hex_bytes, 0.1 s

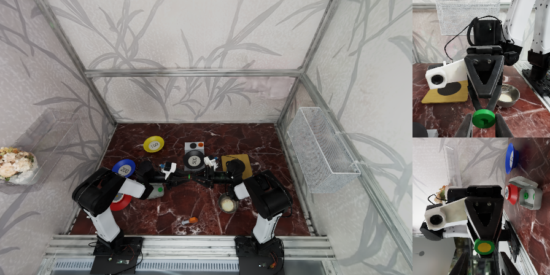R -59 744 363, -100 1 3, 1 100 -4, 35. L -95 750 366, 100 1 -1, -1 -1 -100, 23. Camera 905, -1 78 63, 100 1 0

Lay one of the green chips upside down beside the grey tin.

80080283A8008008009E0800800800800800800CD7
